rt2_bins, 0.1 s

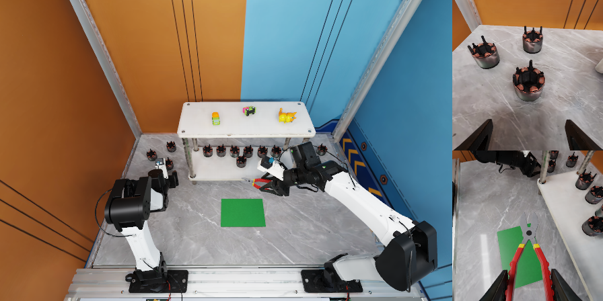R 276 -72 215, 20 73 -65, 96 -26 -1, 46. L 443 355 41, 89 11 -45, 12 -99 0, 79. Camera -133 65 874, 66 0 -76, 0 -100 0

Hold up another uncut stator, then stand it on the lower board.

0 128 128 128 128 128 128 134 133 129 126 128 128 129 41
